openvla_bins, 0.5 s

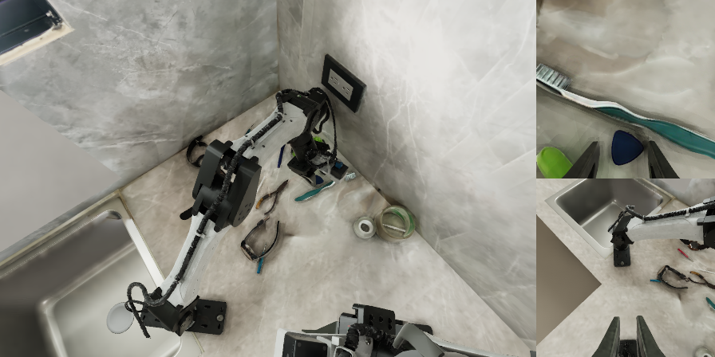R 52 199 334, -65 19 73, 17 -91 39, 15. L 137 -3 759, 41 65 64, -67 69 -27, 43. Camera 717, -6 -39 -92

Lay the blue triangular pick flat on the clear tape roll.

127 128 128 126 129 128 42 128 127 128 128 128 128 64
